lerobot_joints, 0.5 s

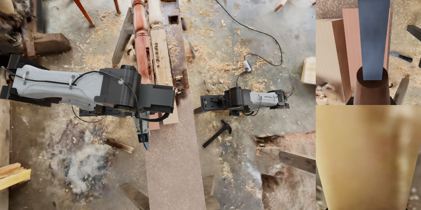R joints -90 202 99 13 0 9, -1 -583 35, 0 -1 -100, -99 17 0, 57. L joints -99 84 89 -91 0 77, -39 66 731, -2 -8 -100, -6 100 -7, 29. Camera -109 23 1257, 15 -1 -99, -4 -100 0
{"right_j1.pos": -90.2, "right_j2.pos": 201.8, "right_j3.pos": 99.2, "right_j4.pos": 13.1, "right_j5.pos": 0.4, "right_j6.pos": 9.2, "right_grip.pos": 61, "left_j1.pos": -99.2, "left_j2.pos": 83.9, "left_j3.pos": 89.2, "left_j4.pos": -91.0, "left_j5.pos": 0.3, "left_j6.pos": 77.4, "left_grip.pos": 32}

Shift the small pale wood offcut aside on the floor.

{"right_j1.pos": -89.8, "right_j2.pos": 205.8, "right_j3.pos": 104.2, "right_j4.pos": 11.6, "right_j5.pos": 0.0, "right_j6.pos": 8.7, "right_grip.pos": 24, "left_j1.pos": -115.0, "left_j2.pos": 94.1, "left_j3.pos": 101.0, "left_j4.pos": -90.9, "left_j5.pos": -1.1, "left_j6.pos": 84.4, "left_grip.pos": 0}
